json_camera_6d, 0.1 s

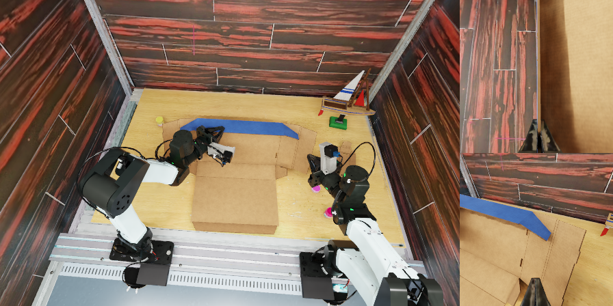R 267 16 827, -38 -64 67, 92 -32 22, 0. L -31 -84 887, 67 -57 48, -5 61 79, 2. Camera 883, 1 -55 -84
{"right": {"position": [0.267, 0.016, 0.827], "rotation": [-0.074, -0.703, -0.707, 0.924, -0.316, 0.218], "gripper": 0.000}, "left": {"position": [-0.031, -0.084, 0.887], "rotation": [0.743, 0.550, -0.381, -0.046, 0.610, 0.791], "gripper": 0.002}}

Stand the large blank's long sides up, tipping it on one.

{"right": {"position": [0.267, 0.016, 0.827], "rotation": [-0.075, -0.703, -0.707, 0.923, -0.317, 0.216], "gripper": 0.000}, "left": {"position": [-0.025, -0.080, 0.875], "rotation": [0.718, 0.581, -0.383, -0.018, 0.566, 0.824], "gripper": 0.000}}
